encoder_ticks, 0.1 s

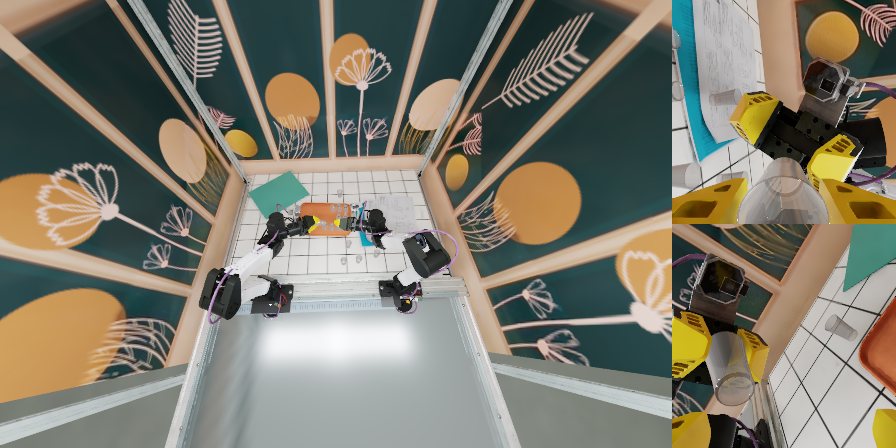R joints 30 88 30 52 -47 52, 276 -22 184, 26 96 -7, 53 -20 -83, 69. L joints -21 65 29 23 44 -70, 263 78 210, 39 -90 -17, -11 -23 97, 31. Camera -167 -11 946, 49 0 -87, -3 -100 -2
2392,3047,2389,2644,1512,2639,69,1809,2788,2372,2310,2552,1256,31

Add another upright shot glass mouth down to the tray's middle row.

2434,3028,2336,2911,1627,2792,70,1741,2879,2329,2661,2480,1084,18
